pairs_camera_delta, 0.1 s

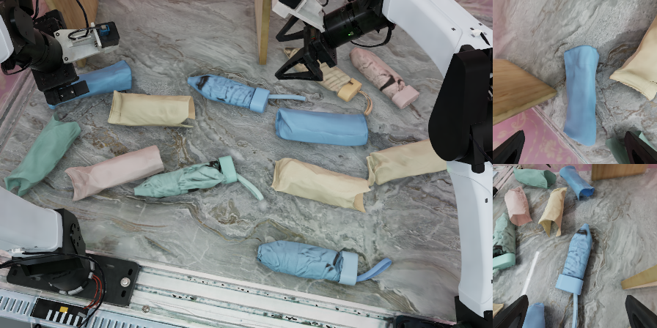R 65 -196 771, -81 29 51, 6 -83 56, 93. L -306 -174 760, 7 -4 100, 33 94 1, 92. Camera 706, 1 -47 -88

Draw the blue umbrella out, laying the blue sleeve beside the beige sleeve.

done
